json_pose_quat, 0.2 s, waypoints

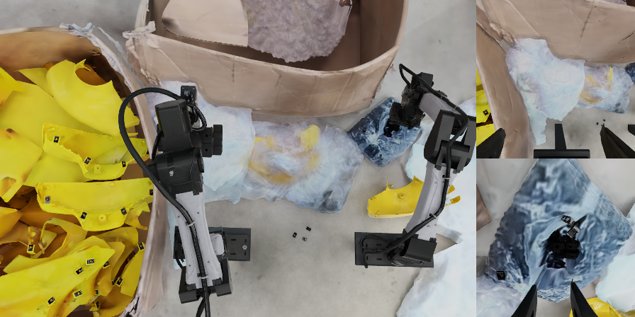R 445 -352 122, -2 -1 -100, -22 -97 1, 31. L 268 305 617, 48 -1 -88, 0 -100 1, 92. Camera 58 195 1504, 17 1 -99, 3 -100 0
{"right": {"position": [0.445, -0.352, 0.122], "rotation": [0.005, 0.994, -0.113, -0.009], "gripper": 0.031}, "left": {"position": [0.268, 0.305, 0.617], "rotation": [0.007, 0.969, 0.001, 0.246], "gripper": 0.092}}

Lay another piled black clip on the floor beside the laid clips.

{"right": {"position": [0.456, -0.361, 0.114], "rotation": [0.005, 0.992, -0.127, -0.010], "gripper": 0.032}}
